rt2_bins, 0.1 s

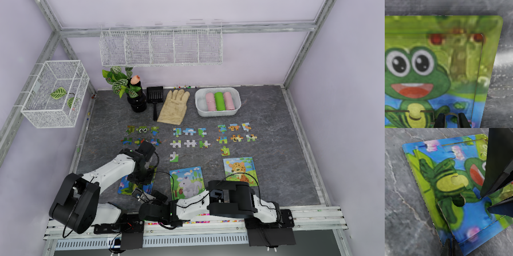R 107 204 18, 57 56 -60, 79 -57 22, 0. L 172 219 27, -1 1 -100, -17 -98 -1, 12. Camera -144 12 970, 53 -1 -85, -3 -100 0

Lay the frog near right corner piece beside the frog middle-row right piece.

0 128 128 128 128 128 128 255 128 128 128 128 128 128 255
